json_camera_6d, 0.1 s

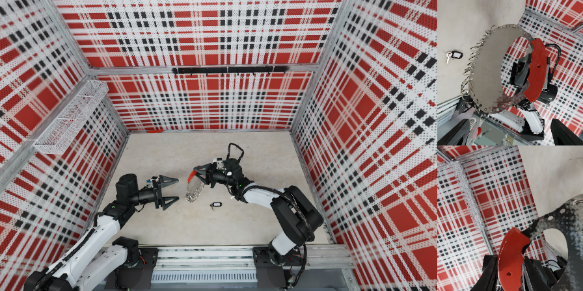R -98 118 801, -93 -14 33, 6 85 52, 28. L -180 186 748, 91 -11 41, 5 -93 -38, 88. Camera 894, -2 -64 -77
{"right": {"position": [-0.098, 0.118, 0.801], "rotation": [0.354, -0.506, 0.787, 0.057, 0.851, 0.521], "gripper": 0.028}, "left": {"position": [-0.180, 0.186, 0.748], "rotation": [-0.417, -0.363, 0.833, 0.055, -0.925, -0.376], "gripper": 0.088}}

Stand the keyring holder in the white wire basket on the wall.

{"right": {"position": [-0.098, 0.099, 0.769], "rotation": [0.310, -0.574, 0.758, -0.018, 0.794, 0.608], "gripper": 0.009}, "left": {"position": [-0.180, 0.186, 0.748], "rotation": [-0.416, -0.363, 0.834, 0.054, -0.925, -0.376], "gripper": 0.089}}
